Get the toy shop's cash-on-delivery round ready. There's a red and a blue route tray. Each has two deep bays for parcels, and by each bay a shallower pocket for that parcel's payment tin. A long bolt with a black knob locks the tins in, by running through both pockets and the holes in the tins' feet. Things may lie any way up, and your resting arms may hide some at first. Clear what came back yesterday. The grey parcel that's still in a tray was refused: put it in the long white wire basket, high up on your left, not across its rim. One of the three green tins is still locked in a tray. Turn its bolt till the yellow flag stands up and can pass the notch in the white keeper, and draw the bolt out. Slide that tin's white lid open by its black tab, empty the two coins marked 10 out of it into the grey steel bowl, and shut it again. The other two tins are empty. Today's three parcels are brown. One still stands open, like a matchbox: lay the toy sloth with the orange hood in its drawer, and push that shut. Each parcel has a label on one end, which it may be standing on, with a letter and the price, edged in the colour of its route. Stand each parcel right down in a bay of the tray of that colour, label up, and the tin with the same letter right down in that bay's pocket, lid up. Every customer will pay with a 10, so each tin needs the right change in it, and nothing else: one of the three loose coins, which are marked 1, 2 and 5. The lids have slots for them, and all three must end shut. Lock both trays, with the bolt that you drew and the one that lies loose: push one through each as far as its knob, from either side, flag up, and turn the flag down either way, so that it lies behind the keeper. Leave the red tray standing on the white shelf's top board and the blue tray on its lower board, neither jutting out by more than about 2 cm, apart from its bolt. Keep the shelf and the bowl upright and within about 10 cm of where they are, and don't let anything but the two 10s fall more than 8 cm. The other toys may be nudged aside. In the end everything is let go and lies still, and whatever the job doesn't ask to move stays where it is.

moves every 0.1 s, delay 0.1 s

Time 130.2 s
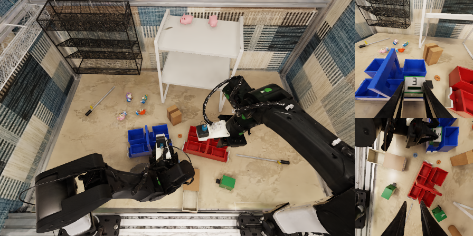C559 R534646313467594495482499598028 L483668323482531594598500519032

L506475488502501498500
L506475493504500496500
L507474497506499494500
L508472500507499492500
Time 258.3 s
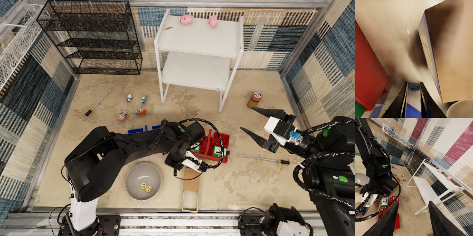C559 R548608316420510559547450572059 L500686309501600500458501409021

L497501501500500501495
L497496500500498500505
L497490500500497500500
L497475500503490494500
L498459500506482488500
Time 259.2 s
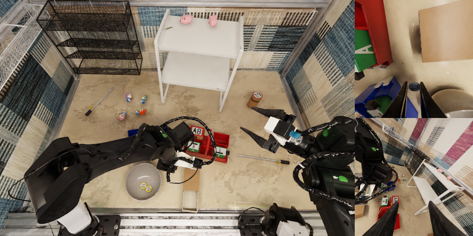C559 R548608316420510559547450572059 L494672305519597514488516402021

L512438516519457459500
L515442520520457458500
L520444523521457456500
L524443527523456454500
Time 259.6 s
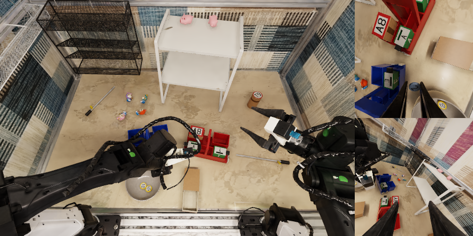C559 R548608316420510559547450572059 L493663305536586536527528408021

L528445532523456452500
L529446535523455449500
L531452537523455449500
L533459537522456449500
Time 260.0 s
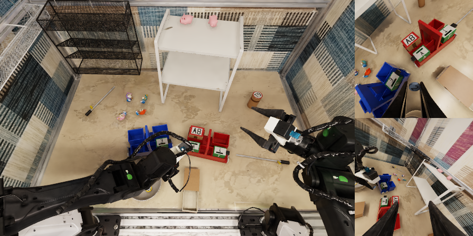C559 R548608316420510559547450572059 L500658310540561568571526435021

L536473536520459453500
L537481535519462455500
L536486532516471463500
L538484528514479469500
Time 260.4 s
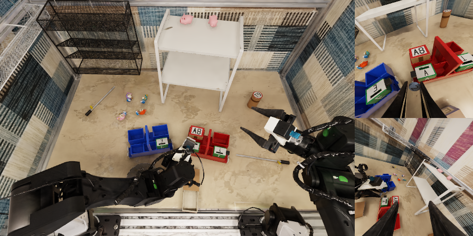C559 R548608316420510559547450572059 L509668318527543586592515464021

L528477521512487476500
L519479515508491483500
L511478509506494487500
L510477508505496489500
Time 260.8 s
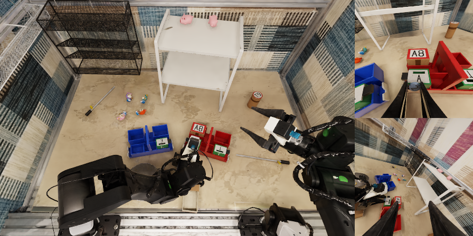C559 R548608316420510559547450572059 L514670322523535591596507473021

L510477507505497490500
L510477506505497490500
L510477505505497490500
L510477506505497490500
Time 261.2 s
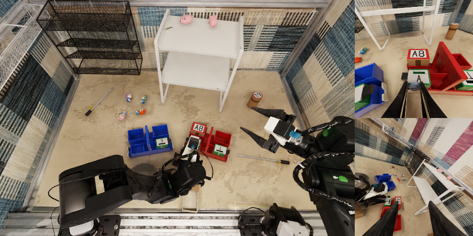C559 R548608316420510559547450572059 L514669322523535591596506473021

L508480506504497491500
L506486503503498494500
L503493501501499497500
L500498500
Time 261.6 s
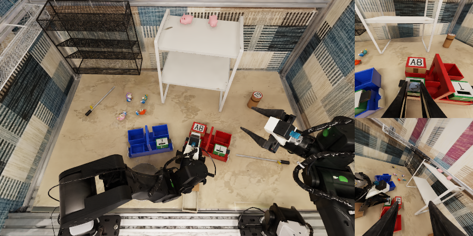C559 R548608316420510559547450572059 L516664324523529593597499476021

hold
hold
L501500502500502501500
L502499505500504501500
L504499507500505501500
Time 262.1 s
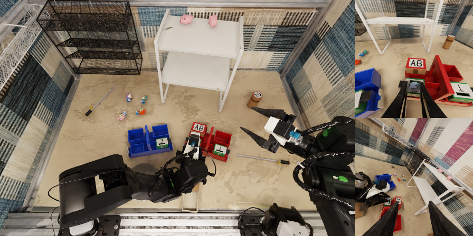C559 R548608316420510559547450572059 L516664324524529593597499476021

L505498508500506501500
L505498509500507501500
L506498509500507501500
L506498506500506501500
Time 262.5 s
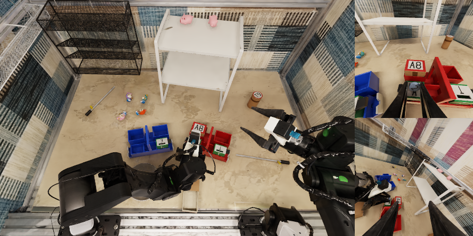C559 R548608316420510559547450572059 L517663326527529592596499472021

L505499503500505501500
L505499501500504500500
L504499501
L503499502
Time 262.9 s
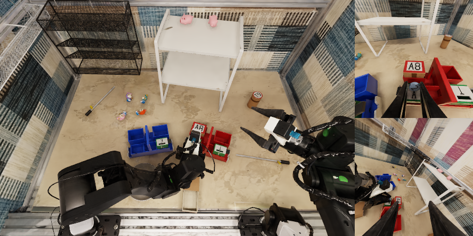C559 R548608316420510559547450572059 L517664327529529591595499470021

L503499502
L502499502
hold
hold
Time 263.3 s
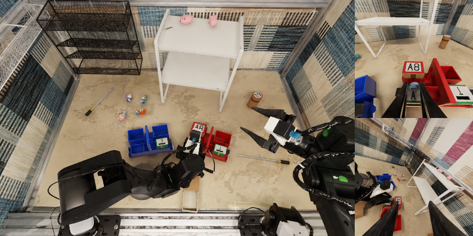C559 R548608316420510559547450572059 L518663327530529591595499469021

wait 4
L500500500
L500501501
L499503502
L499506503500499499500
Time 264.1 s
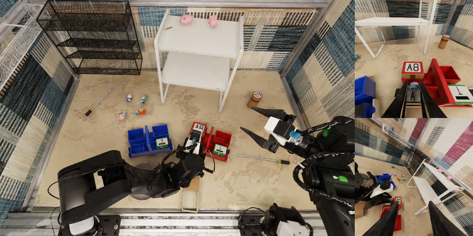C559 R548608316420510559547450572059 L518663327531529591595499468021

L499510502
L499512501
L499511501500499501500
L499510500
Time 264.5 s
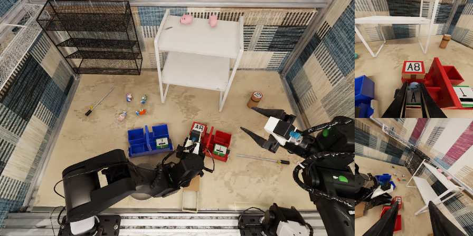C559 R548608316420510559547450572059 L518665328530529591595499469021

L499509501
L499508502
L499507503
L499507503
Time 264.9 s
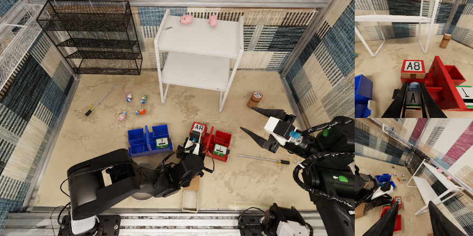C559 R548608316420510559547450572059 L518667328530528591595498469021

L499506502
L499505501
L499505501
L499505501
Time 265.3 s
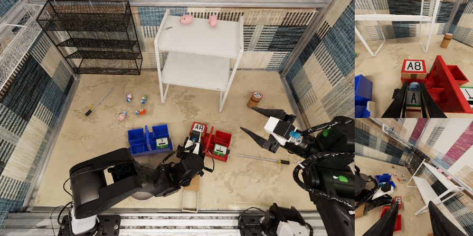C559 R548608316420510559547450572059 L518667329530528591595499469021

L499505501
L499505500
L499505500
L499505500
L499505500
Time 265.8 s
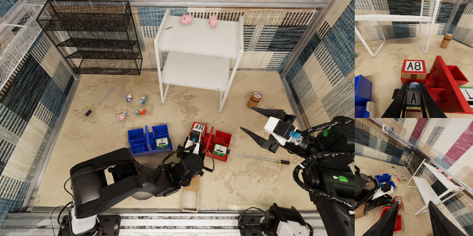C559 R548608316420510559547450572059 L518667329530528591595498469021

L499505500
L498505500
L498505499
L498505499
L498505499
L498504499
L498504499498500503500
L497503499498500503500
L498499498498500503500
L497496498498500503500
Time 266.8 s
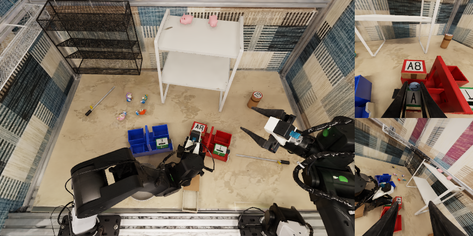C559 R548608316420510559547450572059 L519667329530528591595498470021

L497493498
L498490498499500501500
L498489498
L498489499
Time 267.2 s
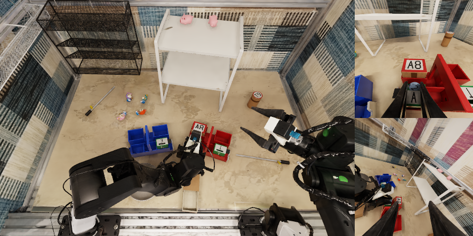C559 R548608316420510559547450572059 L518668329529530591595501469021

L498488498
L497487496
L497486495
L497484494
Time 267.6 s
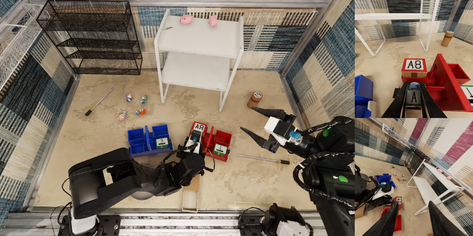C559 R548608316420510559547450572059 L518668329529530591595501469021

L497484494
L498484495
L498484496501500497500
L498484496502500497500
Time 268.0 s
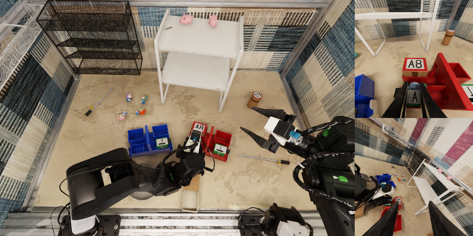C559 R548608316420510559547450572059 L518668329529531591595502469021

L498484496502500497500
L498484496502500497500
L499484498502499496500
L501485499502499496500
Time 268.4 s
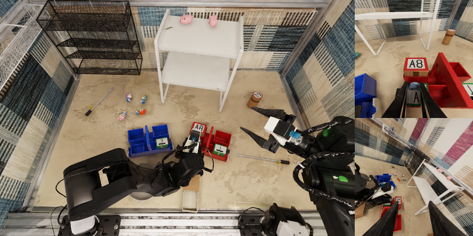C559 R548608316420510559547450572059 L517667328529532590595502469021

L502489499502499497500
L502494499
L501498500
hold
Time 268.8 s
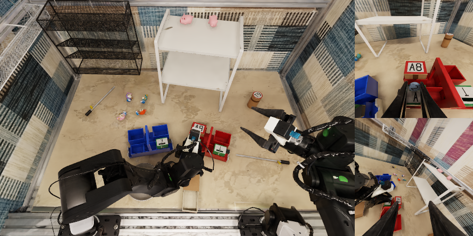C559 R548608316420510559547450572059 L517664328529530591595501470021

hold
hold
L502499500
L502499500
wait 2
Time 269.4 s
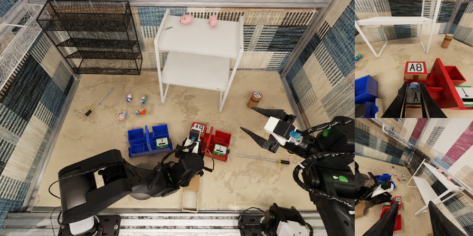C559 R548608316420510559547450572059 L517664328528530591595500470021

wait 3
L501501500500500499500
hold
L501504499
L501508498500499499500
